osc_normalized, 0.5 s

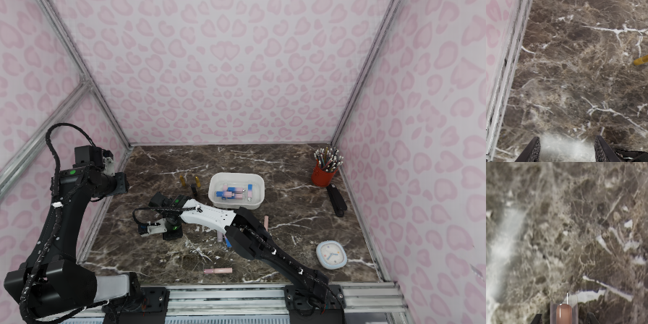R 221 238 26, -6 41 -91, 95 29 7, 37. L 317 378 229, 48 10 -87, 23 -97 1, 47. Camera -115 -56 885, 64 -1 -77, -1 -100 1

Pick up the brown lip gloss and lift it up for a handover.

[-0.001, 0.001, -0.022, 0.005, 0.002, 0.002, 0.19, 0.000, 0.000, 0.000, 0.000, 0.000, 0.000, -0.02]
